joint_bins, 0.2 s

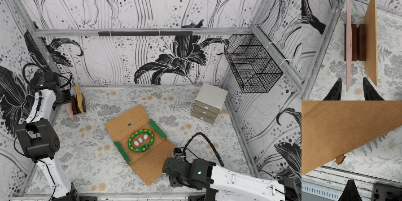R joints 68 56 44 -63 9 61, 92 -147 112, 24 18 -95, 13 -98 -15, 0. L joints 15 118 108 -52 -1 -6, 492 441 168, 46 17 -87, 35 -94 0, 35. Camera -117 -38 910, 63 0 -78, -1 -100 0

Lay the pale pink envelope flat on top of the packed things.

128 128 128 128 128 128 0 131 131 124 135 130 130 99
